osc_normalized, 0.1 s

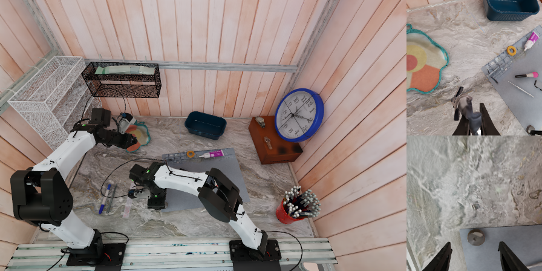R 185 93 52, -4 9 -100, 100 0 -4, 58. L 420 217 180, 45 -46 -77, -48 -85 23, 11. Camera -105 -59 853, 64 -5 -77, -3 -100 4

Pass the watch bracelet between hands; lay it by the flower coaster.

[0.001, 0.002, 0.002, 0.005, 0.004, 0.006, -0.27, 0.057, 0.070, -0.064, 0.173, 0.102, 0.120, 0.86]
